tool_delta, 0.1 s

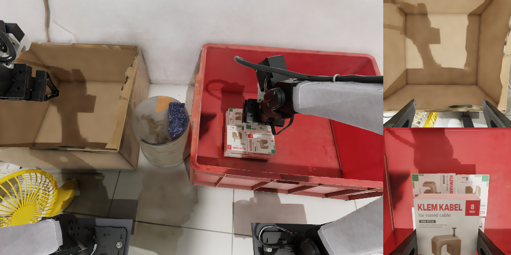R 201 564 298, 3 95 30, 100 0 -9, 65. L -355 390 273, 1 93 36, 100 0 -3, 83. Camera 730, 0 90 43, 100 0 0

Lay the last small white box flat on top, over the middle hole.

R488504519500496499488 L500500500500500500501
